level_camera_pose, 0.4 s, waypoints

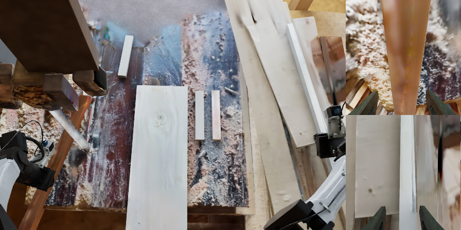R 468 927 310, 3 82 57, 99 -11 10, 48. L -429 1039 200, 0 100 -1, 96 0 -29, 66. Camera 1076, 0 92 38, 100 0 0
R617732328503582557599489510048 L393760300500600499596500471066

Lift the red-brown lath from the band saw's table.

R617724327506580559598486510049 L393763299500600498596499471066
